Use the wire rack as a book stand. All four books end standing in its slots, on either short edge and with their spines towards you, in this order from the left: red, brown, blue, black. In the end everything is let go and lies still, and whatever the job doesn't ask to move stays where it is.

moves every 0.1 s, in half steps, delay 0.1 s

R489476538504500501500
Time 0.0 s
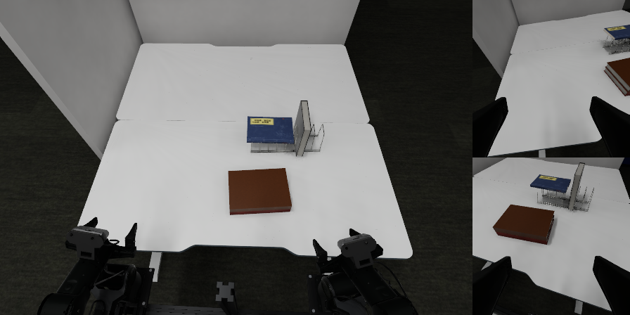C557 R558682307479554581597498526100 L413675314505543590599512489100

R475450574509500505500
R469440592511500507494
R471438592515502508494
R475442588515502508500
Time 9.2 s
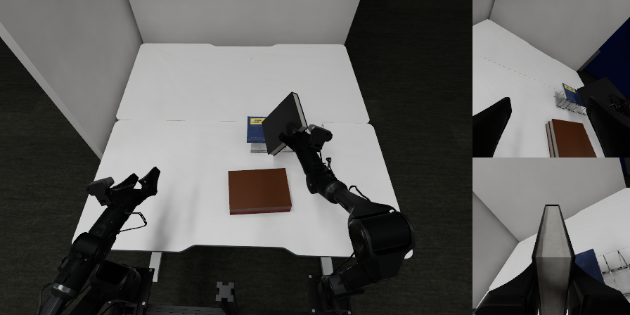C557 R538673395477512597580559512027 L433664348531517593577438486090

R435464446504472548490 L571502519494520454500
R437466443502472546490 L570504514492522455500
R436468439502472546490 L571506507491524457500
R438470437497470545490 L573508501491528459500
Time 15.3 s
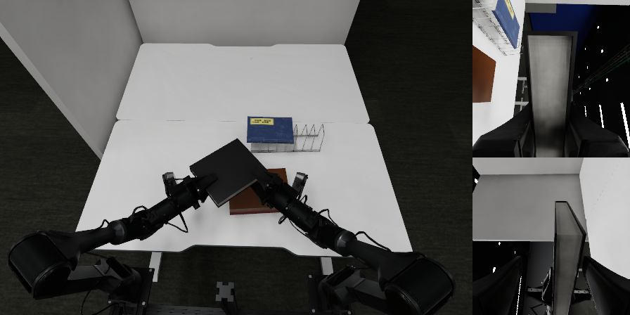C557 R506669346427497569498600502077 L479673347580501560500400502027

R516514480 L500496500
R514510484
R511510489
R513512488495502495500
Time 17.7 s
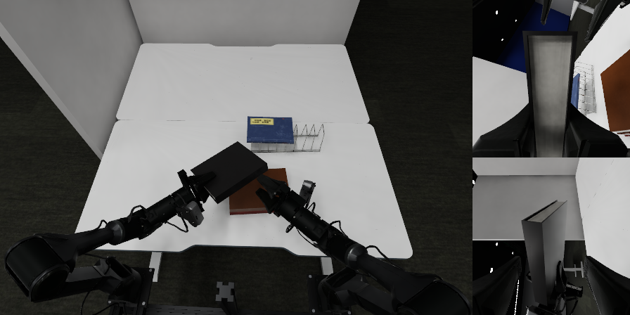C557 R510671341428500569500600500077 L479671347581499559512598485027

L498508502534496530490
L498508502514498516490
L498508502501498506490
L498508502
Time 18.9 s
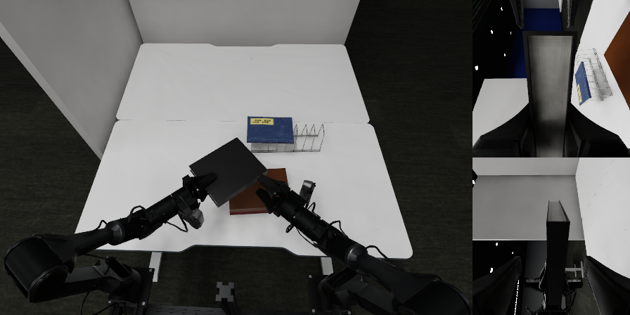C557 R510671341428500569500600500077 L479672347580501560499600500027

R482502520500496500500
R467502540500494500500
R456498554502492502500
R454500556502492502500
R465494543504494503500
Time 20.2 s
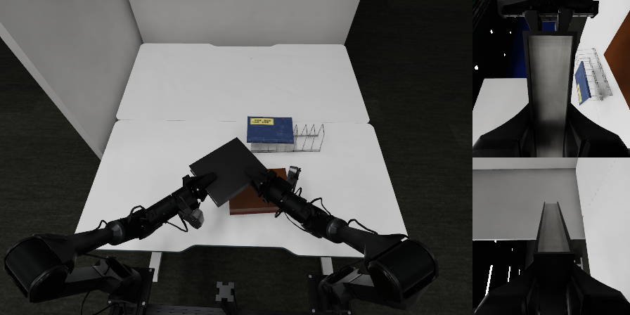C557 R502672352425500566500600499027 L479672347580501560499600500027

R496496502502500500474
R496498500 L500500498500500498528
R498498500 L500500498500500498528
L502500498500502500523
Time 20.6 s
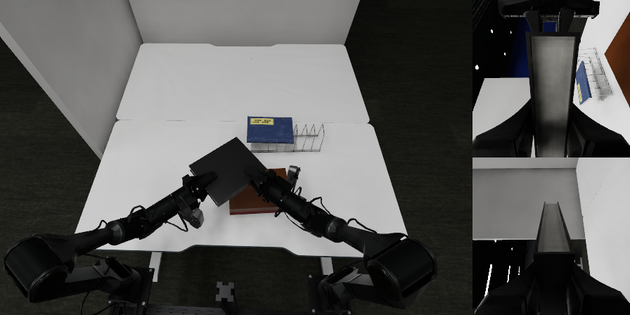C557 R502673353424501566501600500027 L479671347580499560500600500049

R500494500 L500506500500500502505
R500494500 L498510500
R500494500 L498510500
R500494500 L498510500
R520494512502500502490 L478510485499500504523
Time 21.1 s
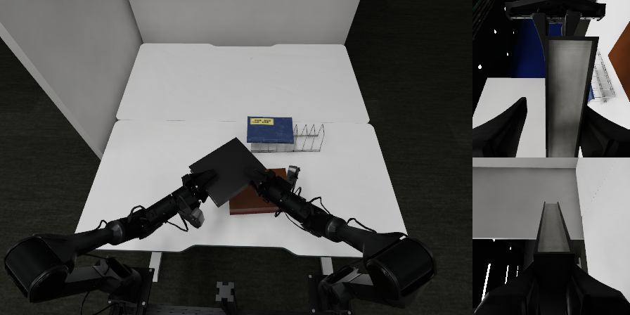C557 R501673353424501565501600500027 L479671347580499560501600501054

R539494525504502500490 L458510469498500502523
R561494535511504491490 L453510465498500502516
R569492536516504484490 L464512468496500502505
R549494524514502486490 L479508480
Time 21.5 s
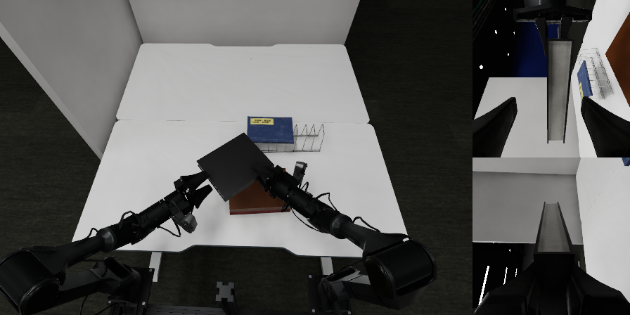C557 R510672358427501568505600504027 L473671343580498560501600502079

R549492522516504482490 L484510488
R560490529521506477490 L487512492
R554492526520506479490 L489512493
R556490527521506477490 L501518508497504508500
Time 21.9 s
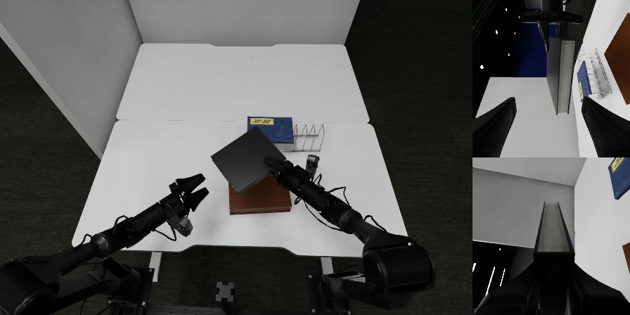C557 R519672363429503571517598512027 L471671341580498560501600501079

R560492533523506473490 L511524523498510514500
R548494528519504477490 L513522521497510512500
R544498527517504478490 L520526534498514514508
R544500527517504478490 L526536549496518519508
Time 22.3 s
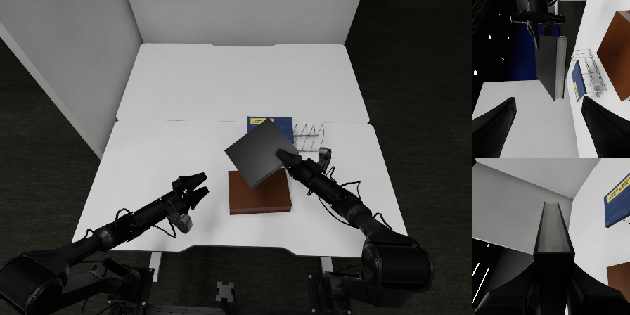C557 R527670368432504573529593522027 L473675345583505556494600500083

R550498530517506476490 L527542559496520521500
R552498532517506476490 L521554556495522521505
R552500530517506476490 L513562553493522521505
R554500530517506474490 L507568554490522519500
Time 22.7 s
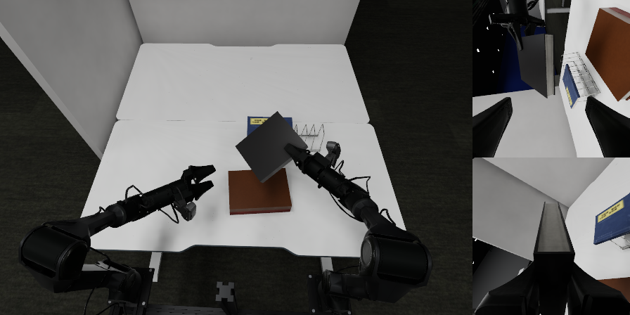C557 R535670373435506576542586529027 L476683355587516546482598499091

R539502519512504482490 L504548536494514513500
R541502519510504483490 L496550531492514513500
R549502520512504480490 L488560532490516513500
R559500523515506476490 L483572538488518516500
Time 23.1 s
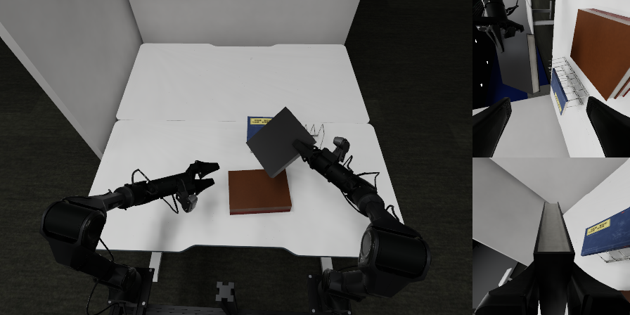C557 R543670377438508578552579533027 L476692361589525537474596497091

R544502517512504480490 L485556528491512511500
R548504514512504480490 L483556522489512511507
R559504517511504478490 L477562523487514512507
R569504518513506474490 L473570524488516514500
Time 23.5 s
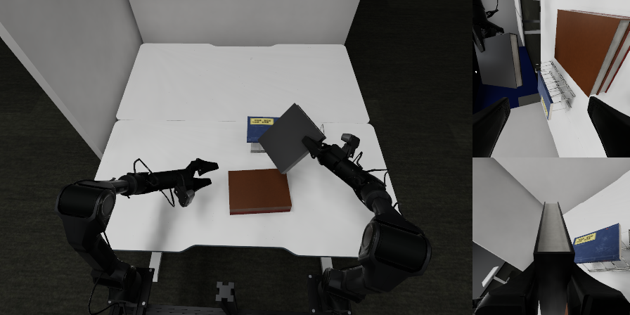C557 R551670381441510580562570537027 L473702367590533529467594494098

R577508517514506470490 L474562519489512511500
R583512516516506468490 L477550511491510509500
R568512512513504474490 L485532506493506505500
R568518510512506470490 L492518503494504503500
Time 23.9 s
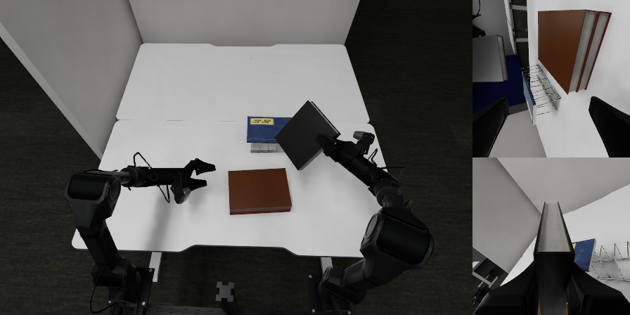C557 R564671384446513583573556539027 L469711370589539522461592492098

R572524509514506466490 L496508500
R566536510517506460490 L496504500
R554546512517506458490 L498504500
R526556513517506456490 L498504500
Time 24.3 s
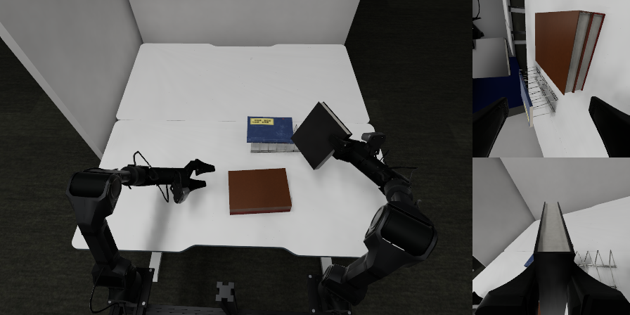C557 R573675385450516585583536542027 L469711370589540521461592492098

R510560515515508456490 L498504500
R505550511508510471490
R495546507505508477490
R491540505504506483490
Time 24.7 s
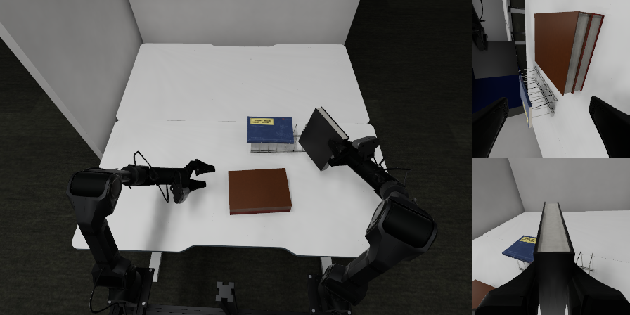C557 R574682387455519587589515542027 L469712369589540520461592491098

R489540505504506483490
R490536503502506486490
R492532503501506488490
R496526500499504492490
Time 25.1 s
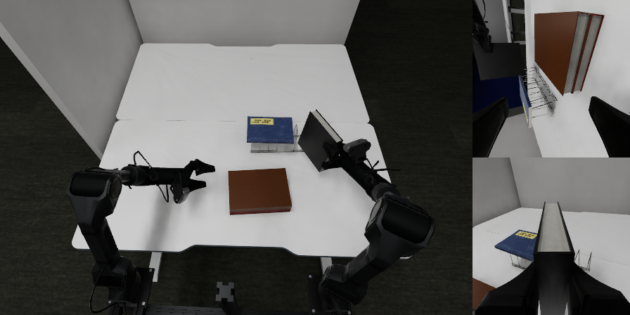C557 R571687388458520589591506542027 L469712369589540521461592491098

R496524500499504494490
R496526499499504494490
R494526499499504494490
R494526499497504494490
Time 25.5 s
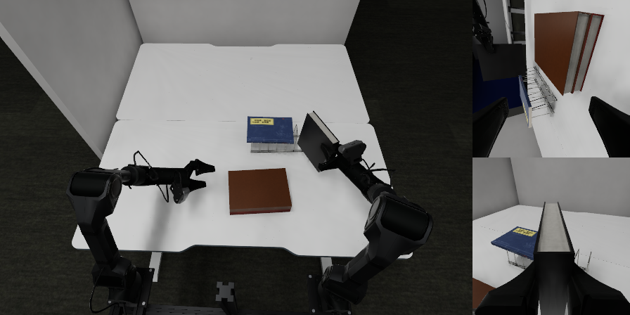C557 R569689389459521589591502541027 L469712369589540521461592491098

R498522498498504496490
R500516498
R501514496
R501512496
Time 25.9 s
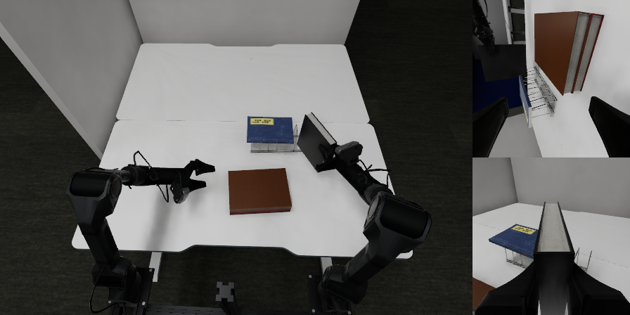C557 R569690389460521589591500541027 L469712369589540521461592491098

R503512496
R503512496
R503510496
R502508498
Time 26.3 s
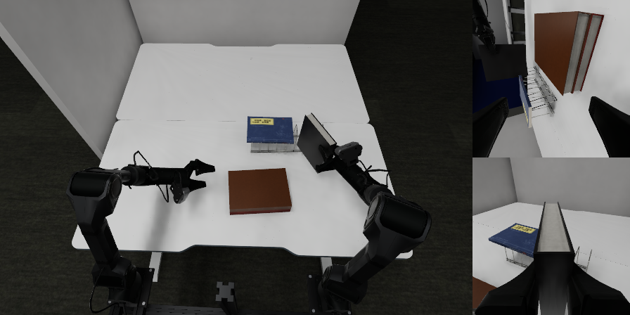C557 R569691389461522589592500540027 L469712369589540521461592491098

R502504498
hold
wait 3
R499498508502502500490
R498498516
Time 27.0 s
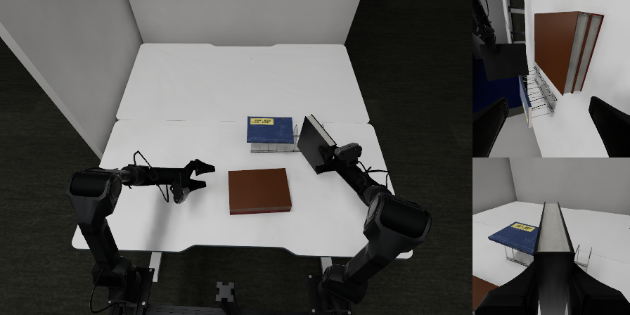C557 R569692389461522590592500540027 L469712369589540521461592491098

R506498519
R511496521
R517494520
R518494518
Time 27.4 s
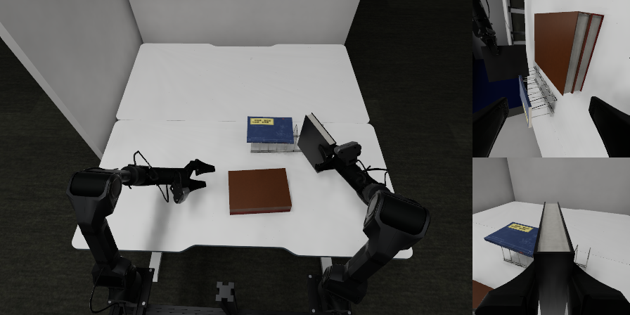C557 R570692391462522590592500539027 L469712369589540521461592491098

R510496515502504500490
R504494514502508500490
R485494512502522500490
R473496511502536500490
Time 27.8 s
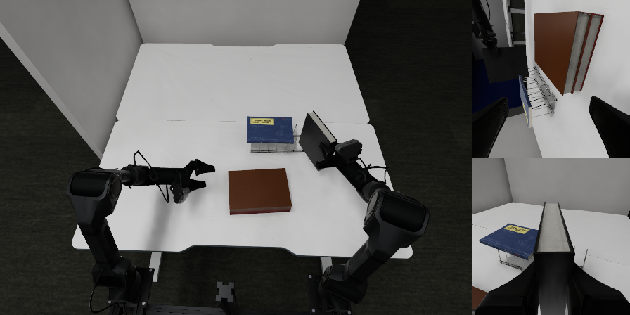C557 R570693393466522591594501535027 L469712369589540521461592491098

R467494510502544500490
R467490512502548500490
R470486520504544500490
R471486528504538500490
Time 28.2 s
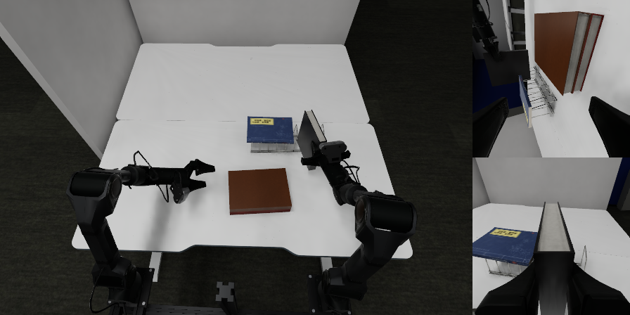C557 R562694395489523597599500512027 L469712369589540521461592491098

R477486541504530500490
R481486557504526500490
R490496564504516500490
R494506565504510500490
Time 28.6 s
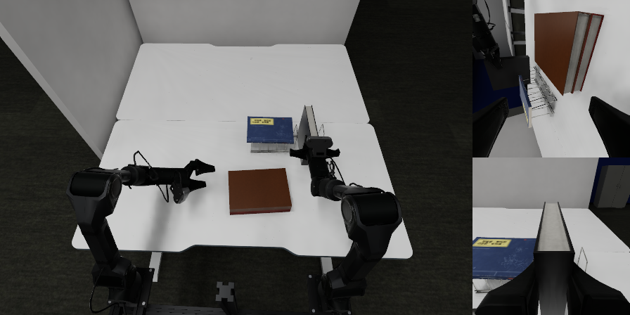C557 R559694403504523597600499496027 L469712369589540521461592491098

R495520561
R497524557
R499512538
R500506536506498499490
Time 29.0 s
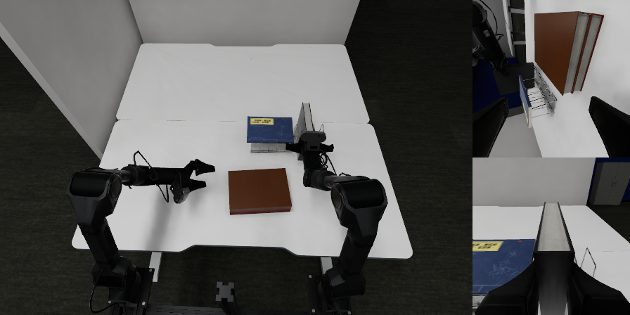C557 R558701411506525597600499494027 L469712369589540521461592491098

R502498536508498499490
R503496538510498499490
R502492530510498501490
R501494526508498501490
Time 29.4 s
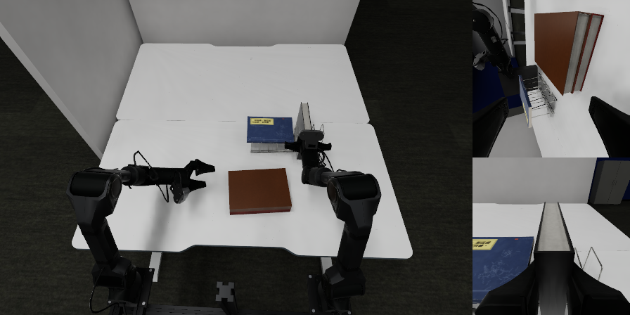C557 R559704415506525597600499494027 L469712369589540521461592491098

R501496522508498499490
R500500520506498499490
R502502518
R502502514
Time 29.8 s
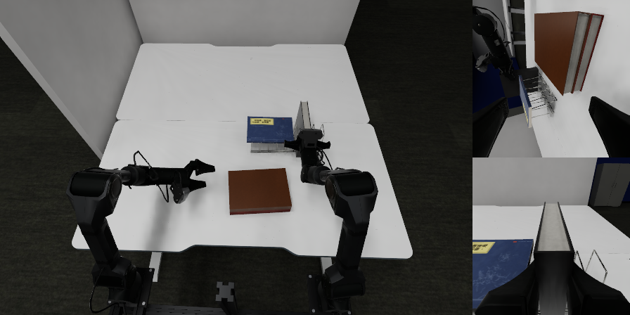C557 R559705417506523597600499494027 L469712369589540521461592491098

R501506510
R501510508
R501508506
R501508506
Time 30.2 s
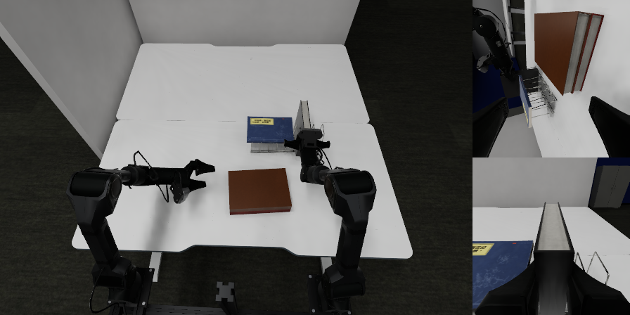C557 R559705418506521598600500494027 L469712369589540521461592491098

R500508504
R500508504
R500508504
R500508504
R500506504
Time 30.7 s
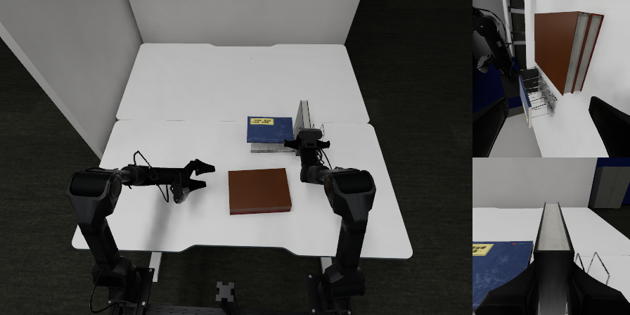C557 R559705418506521598600500494027 L469712369589540521461592491098

R500506502
R500506500
R500506500
R500506500
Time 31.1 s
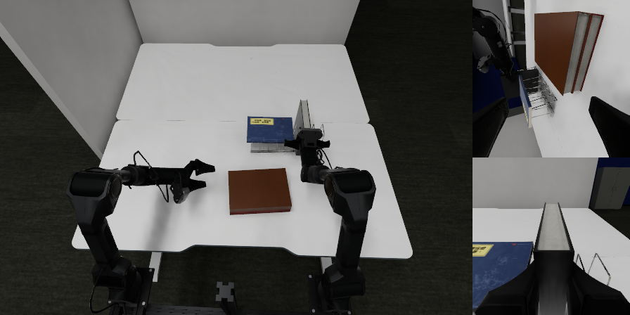C557 R559705419505520598600500495027 L469712369589540520461592491098

R500506500
R500506498
R502506498
R500504498
R500504498
R500504498
R500504498
R500504498498500500519
R500504498498500500519
R500504498498500500516
R500490500
R500482502506502499500
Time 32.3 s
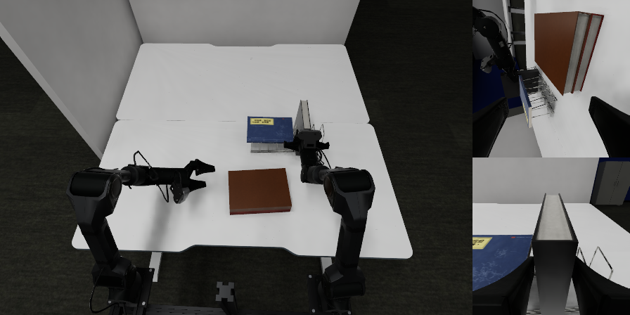C557 R559708418505524597600499495045 L469712369589540520461592491098

R500482502506502499500
R502482502506502499500
R499480472
R495478442
R496484448
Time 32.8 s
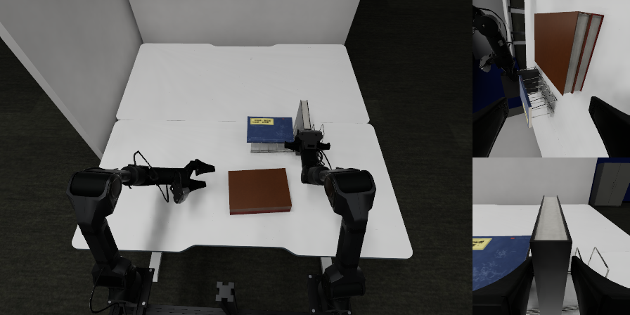C557 R560706414506523597600499494045 L469712369589540520461592491098

R491486447502500504500
R489484443503500508500
R484484450503500522500
R478486466504500534500
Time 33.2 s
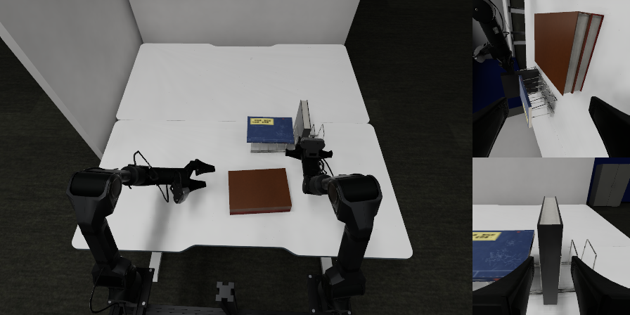C557 R558704405506522597600502494045 L469712369589540520461592491098

R474490483503500544506
R471492493504500548506
R466494498502500550505
R464494498502498550500
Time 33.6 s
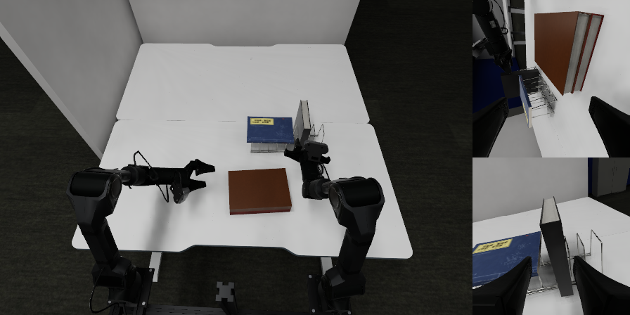C557 R555703403503522598596527491052 L469712369589540520461592491098

R464494498500498550500
R464494498500498550500
R464496498498498551506
R464498498496498551506
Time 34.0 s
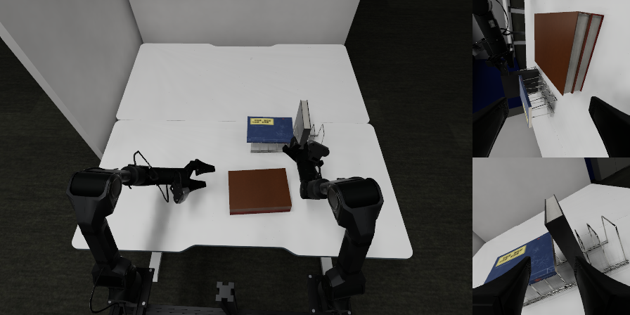C557 R551703403498521598584553490056 L469712369589540520461592491098

R462498499494498549506
R462498499494498549500
R462496501494498549505
R462494501496498551500
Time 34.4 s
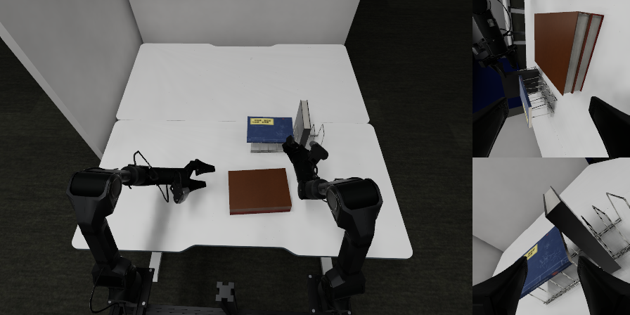C557 R547703402494523597566574487063 L469712369589540520461592491098

R462496503494498551500
R462498505494498549500
R463502507494498549506
R463506507492498549506
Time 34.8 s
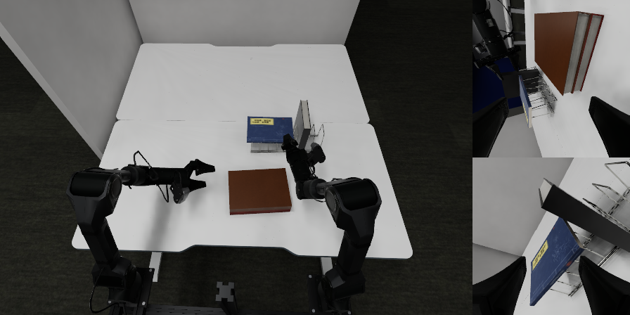C557 R542702402489522597542589484067 L469712369589540520461592491098

R461516511490498550505
R463522511489498546500
R471522510492496531500
R475520507493496525500
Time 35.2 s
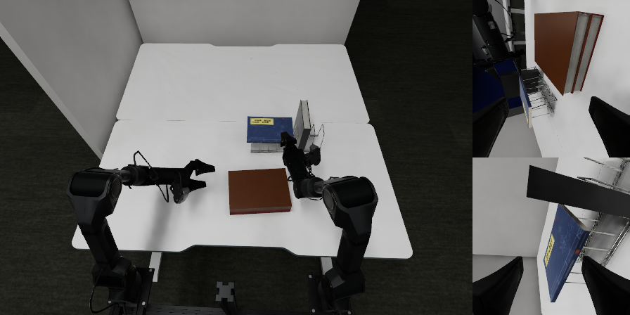C557 R538704404485522596518596480072 L469712369589540520461592491098

R477516509495496521500
R479514511495498523500
R479514511495498521500
R479514509496498519500
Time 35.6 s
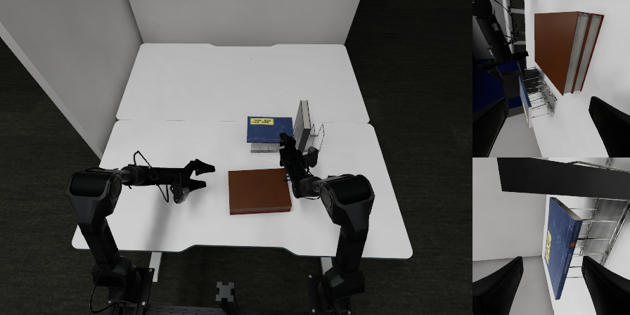C557 R536706405483523596506597477072 L469712369589540520461592491098

R479512509496498517500
R483508506497498512500
R487504506501496506500
R488502503
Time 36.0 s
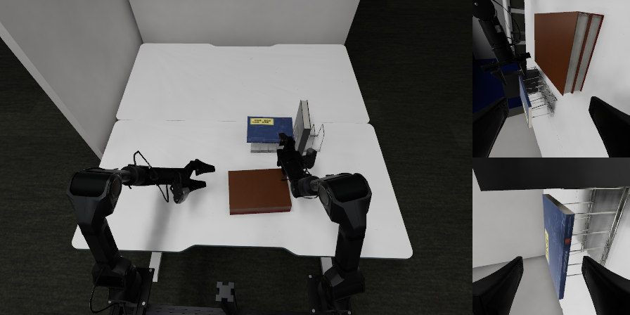C557 R535708405482524595498597475072 L469712369589540520461592491098

R488502503
R490500503
R492502503
R492500503
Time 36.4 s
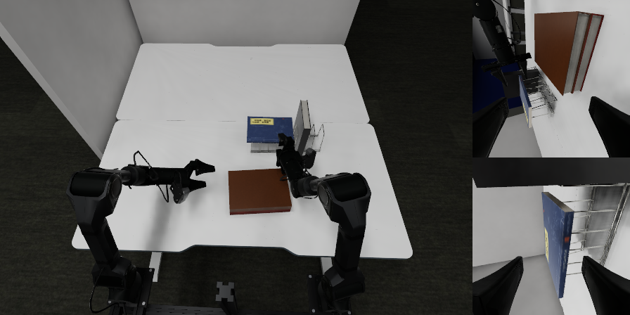C557 R534708405480523595499597476072 L469712369589540520461592491098

R494500503
hold
hold
hold
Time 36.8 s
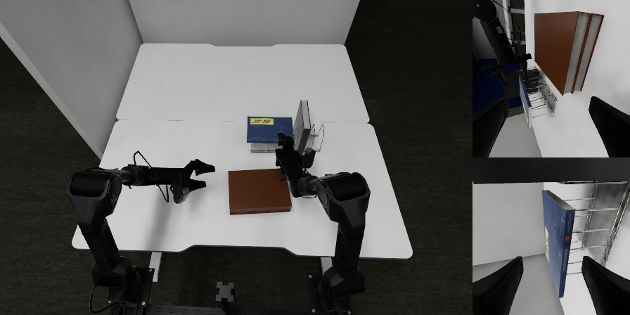C557 R534708406480523595499597476072 L469712369589540520461592491098

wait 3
R501502524
R502506548
R503508560
R510516561
R512516547494500499500
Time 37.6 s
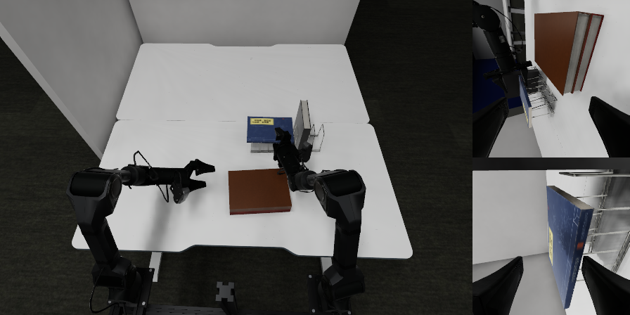C557 R532708415478521595498598479072 L469712369589540520461592491098

R512516533494500499500
R510512517494500499460
R511510507494502499460
R510510501496502499460
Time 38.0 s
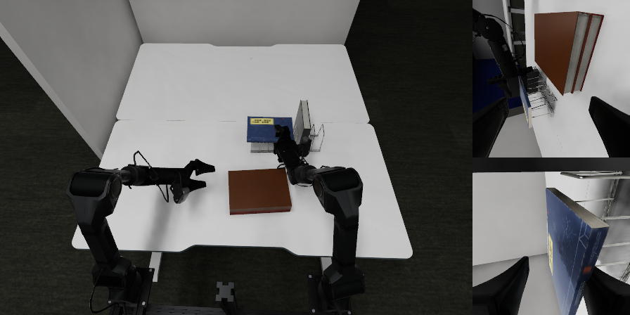C557 R532709418478523595499597477038 L469712369589540520461592491098

R510504503498502498462
R510500503498502500475
R510500503498502500490
R510502501498502500490
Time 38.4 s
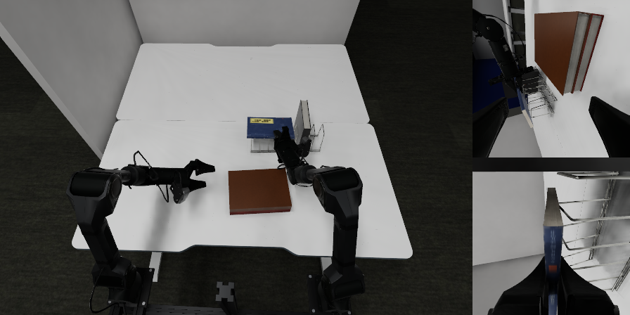C557 R532710419477523595500597476011 L469712369589540520461592491098

R510502501498502500490
R508480481
R503458461500502498490
R495446446503502488490
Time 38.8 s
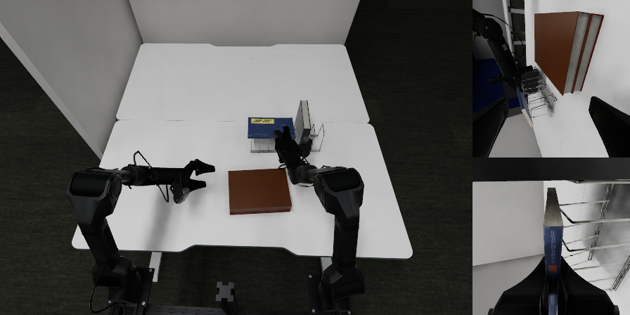C557 R534709416478525594500597474011 L469712369589540520461592491098

R487436445507500479490
R480434448512496466490
R476434453515494460490
R480438454517494456490
